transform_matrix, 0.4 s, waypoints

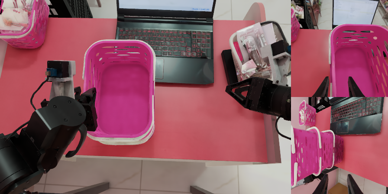R 309 -213 300, 38 61 -69, 4 -76 -65, 33. L 289 124 324, 77 -12 -63, -7 -99 11, 33. Camera 133 -35 845, 28 5 -96, 4 -100 -4
right matrix: 0.925 0.035 0.379 0.309 -0.222 -0.759 0.612 -0.213 0.310 -0.650 -0.694 0.300; gripper: 0.033
left matrix: 0.640 -0.065 0.765 0.289 0.042 -0.992 -0.120 0.124 0.767 0.108 -0.632 0.324; gripper: 0.033

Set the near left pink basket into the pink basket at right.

right matrix: 0.925 0.034 0.378 0.309 -0.222 -0.759 0.612 -0.213 0.308 -0.650 -0.695 0.300; gripper: 0.034
left matrix: 0.648 -0.038 0.761 0.254 0.046 -0.995 -0.089 0.138 0.760 0.093 -0.643 0.351; gripper: 0.034
